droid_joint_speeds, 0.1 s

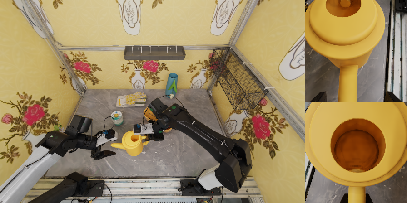R joints 40 89 79 -64 -31 -58, 198 -27 199, -14 55 -82, 97 23 -2, 14. L joints -21 54 52 -62 38 49, 153 134 209, 10 -70 -71, -98 -17 4, 64. Camera -59 -60 800, 64 0 -77, -1 -100 -1

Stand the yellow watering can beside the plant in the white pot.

[0.00, 0.00, 0.00, 0.00, 0.00, 0.00, 1.00, -0.15, 0.00, -0.13, 0.22, -0.09, -0.18, 0.30]
